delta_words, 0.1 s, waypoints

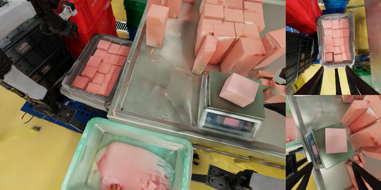R 430 458 220, -36 83 43, 56 -18 81, 94. L -352 564 600, 13 93 33, 93 0 -37, 55. Camera 705, 0 90 43, 100 0 0

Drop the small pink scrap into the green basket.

R left 6 near 1 tipaway 1 ccw 3 tipleft 1 open 1 L right 7 down 38 away 23 tipaway 3 ccw 1 tipright 1 open 1
